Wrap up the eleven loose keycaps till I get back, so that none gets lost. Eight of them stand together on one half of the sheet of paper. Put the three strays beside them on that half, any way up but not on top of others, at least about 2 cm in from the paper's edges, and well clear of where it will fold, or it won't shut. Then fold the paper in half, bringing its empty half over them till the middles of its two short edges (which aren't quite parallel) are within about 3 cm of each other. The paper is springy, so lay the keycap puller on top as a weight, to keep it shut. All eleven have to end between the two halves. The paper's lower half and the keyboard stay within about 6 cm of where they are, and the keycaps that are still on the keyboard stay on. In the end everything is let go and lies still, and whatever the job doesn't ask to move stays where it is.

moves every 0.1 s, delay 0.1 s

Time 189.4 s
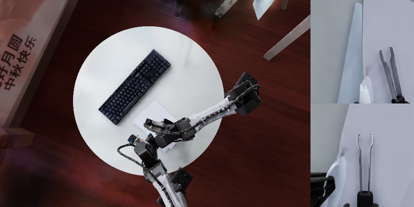C583 R500751244451587500534519592021 L492753238495580560550450571008

R500498499 L497501498
R500498499 L496501498
R499497499 L496500498
R500498499 L496500498
R499498499 L496501498
R499498499 L496500498
R499498500 L496500498
R499498500 L496500498
R499498500 L497500498
R499498500 L497500499
R499498500 L498500499
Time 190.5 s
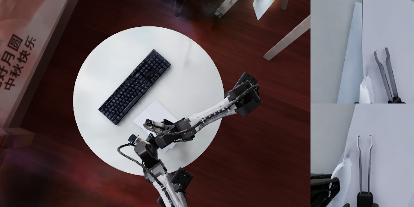C583 R500751244451587500534520592021 L493753238496580560550450571008

L498500499
L498500499
L498500499
hold
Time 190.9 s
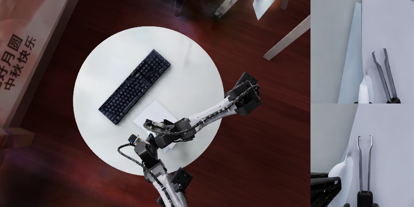C583 R500751243451587499534520592021 L492753238496580559550450571008

hold
hold
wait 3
R503491502500501500504
R505482502
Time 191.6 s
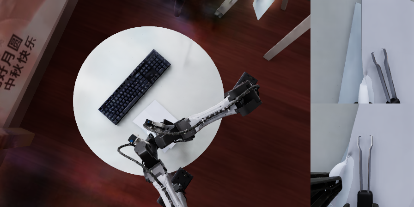C583 R500751243451587499534520592022 L492753238495580559550451571008

R511469502500501500507 L500500500500500500514
R516457502500500500505
R524450509500500501511 L500500500500500500512
R529449515500501502509
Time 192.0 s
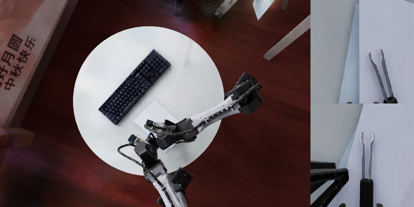C583 R502746243452588499534520592030 L492753238495580559550451571020

R534456522501502501505
R541471529502502498509
R544483533503501496508
R544488536503501496505
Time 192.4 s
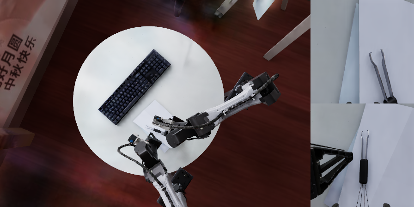C583 R510731246448585496533524592043 L492753238495580559550451571021

R532492527503501497500
R530490527502501497506 L501494496
R531490529502501497505 L501487492
R528495526502500497500 L501481488
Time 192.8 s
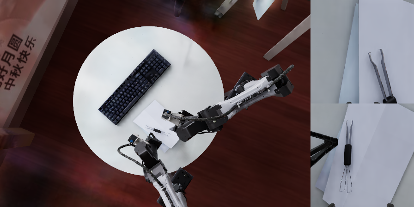C583 R519727252448586497533523591048 L492752238495580560550451571021

R521497519502500497500 L501479486
R512501510502499497500 L502479483498501498517
R510506508502499496500 L503482481497502497517
R509506508502499496500 L503484481497502496509
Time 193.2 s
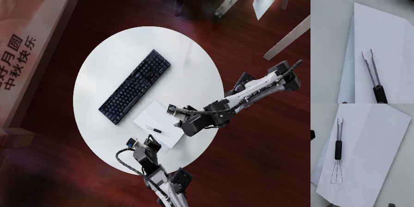C583 R523724256448585498534523591050 L491745235491578561551450570028

R508506507502500497500 L505489484497502496500
R507505506 L506492486497503496512
R505502504 L507494489497503496512
R503498502 L505494491498502497507
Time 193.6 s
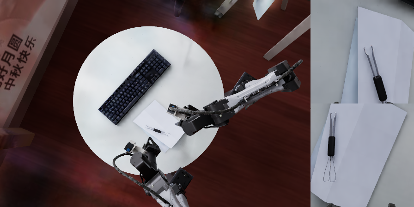C583 R524726257451587499534520592050 L489738231491579561551451571042

R501497501 L505494493499502497500
R500498501 L504494493499502497500
L503494493499502497500
L503494494500502497500
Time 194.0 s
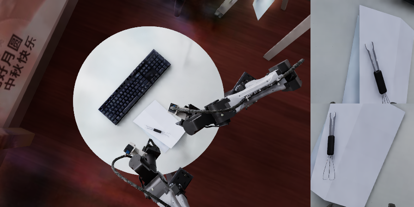C583 R525725258451587499534520592050 L489736229492580560551451571049

L504496496500502497500
L504498497
L504500499
L503500499
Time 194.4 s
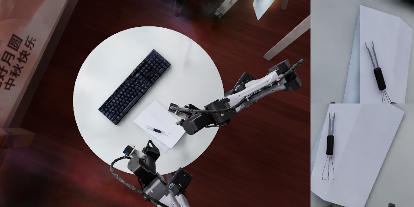C583 R525725258451587499534520592050 L489734228493580560551451571049

L503500500
L503500500
L502500500
hold
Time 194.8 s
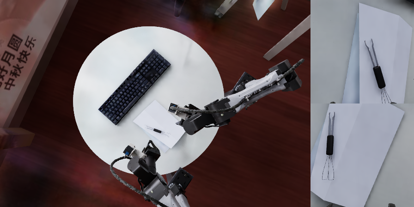C583 R525725258451587499534520592050 L490734227494580560551451571049

hold
hold
hold
hold
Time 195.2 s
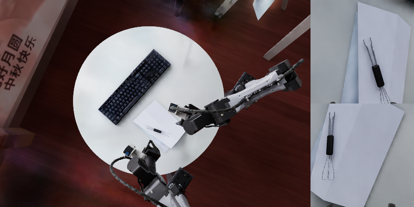C583 R525725258451587499534520592050 L490734227495580560551450570049

hold
hold
hold
hold
hold
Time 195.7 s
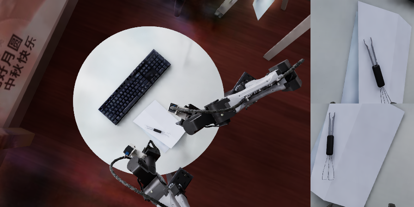C583 R525725258451587499534520592050 L490734227496580560550450570049

hold
hold
hold
hold
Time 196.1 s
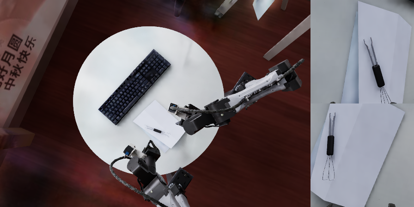C583 R525725258451587499534520592050 L490734227496580560550450570049

hold
hold
hold
hold
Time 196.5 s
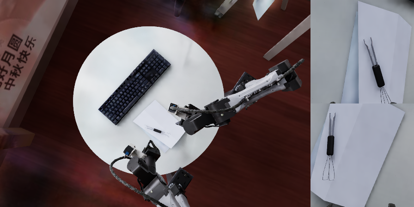C583 R525725258450587499534520592050 L490734227496580560550450570049

done
